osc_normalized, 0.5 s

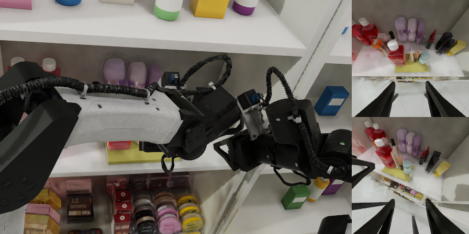R 237 -139 167, 74 33 -59, 41 -91 1, 59. L 270 10 175, 78 0 -63, 0 -100 -1, 59. Camera -250 209 703, 69 -30 -66, -22 -95 21

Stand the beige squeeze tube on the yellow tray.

[0.000, 0.000, 0.000, 0.000, 0.000, 0.000, -0.27, 0.003, 0.002, 0.010, -0.005, -0.007, -0.003, -0.27]
